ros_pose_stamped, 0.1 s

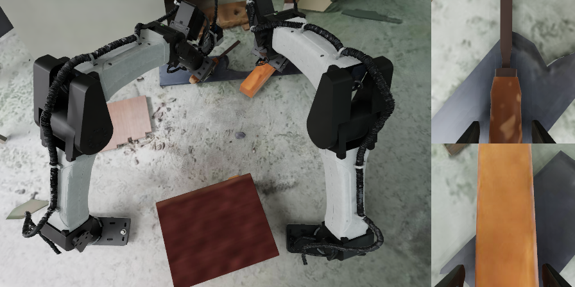R 554 -200 41, 44 -36 -82, -62 -79 1, 71. L 510 26 29, 35 -32 -88, -67 -74 1, 49. Camera 94 -28 597, 27 2 -96, 3 -100 -1
right_pose: {position: {x: 0.5541, y: -0.1999, z: 0.0413}, orientation: {x: 0.903, y: -0.309, z: 0.280, w: 0.104}}
right_gripper: {position: 0.0711}
left_pose: {position: {x: 0.5099, y: 0.0262, z: 0.0291}, orientation: {x: 0.906, y: -0.346, z: 0.227, w: 0.090}}
left_gripper: {position: 0.0488}

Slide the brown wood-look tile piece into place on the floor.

right_pose: {position: {x: 0.5520, y: -0.2002, z: 0.0344}, orientation: {x: 0.905, y: -0.309, z: 0.274, w: 0.104}}
right_gripper: {position: 0.0723}
left_pose: {position: {x: 0.5098, y: 0.0263, z: 0.0280}, orientation: {x: 0.906, y: -0.346, z: 0.226, w: 0.090}}
left_gripper: {position: 0.0504}
